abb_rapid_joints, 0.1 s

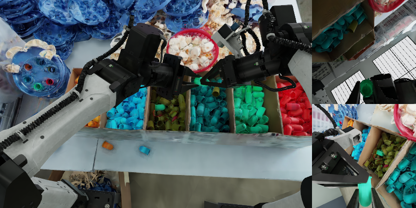R joints 8 101 93 -74 -51 -12, 325 -82 279, -3 78 -62, 38 -57 -73, 18. L joints -30 94 72 -19 38 -110, 331 -54 268, 20 -83 -52, 81 -16 57, 19. Camera 60 1 777, 36 7 -93, 9 -99 -4
T_ROB_R: MoveAbsJ [8.1,101.3,92.5,-73.6,-50.9,-11.5], vmax, fine, tool0;
T_ROB_R: g_MoveTo 18.1;
T_ROB_L: MoveAbsJ [-30.3,94.1,72.1,-19.0,38.1,-110.0], vmax, fine, tool0;
T_ROB_L: g_MoveTo 18.6;

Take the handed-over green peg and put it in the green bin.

T_ROB_R: MoveAbsJ [8.1,101.6,93.1,-74.0,-50.5,-11.6], vmax, fine, tool0;
T_ROB_R: g_MoveTo 14.3;
T_ROB_L: MoveAbsJ [-30.3,94.1,72.1,-19.0,38.1,-109.9], vmax, fine, tool0;
T_ROB_L: g_MoveTo 15.6;
